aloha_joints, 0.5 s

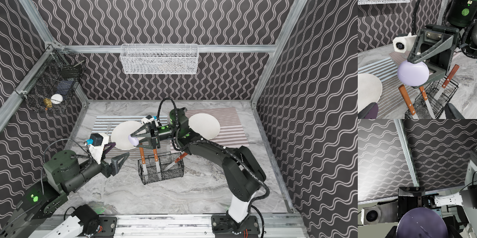R joints 41 101 70 33 -67 101, 247 102 303, -29 96 1, -17 -4 -98, 49. L joints -36 32 49 -33 5 -5, 196 149 319, 74 -61 -30, -60 -79 11, 72. Camera -116 -58 888, 62 -1 -78, -1 -100 0
[-0.630, 0.563, 0.861, -0.582, 0.083, -0.090, 0.80, 0.716, 1.761, 1.218, 0.572, -1.169, 1.767, 0.54]

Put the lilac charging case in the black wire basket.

[-0.641, 0.677, 0.807, -0.380, 0.073, -0.099, 0.80, 0.716, 1.761, 1.218, 0.572, -1.169, 1.767, 0.49]
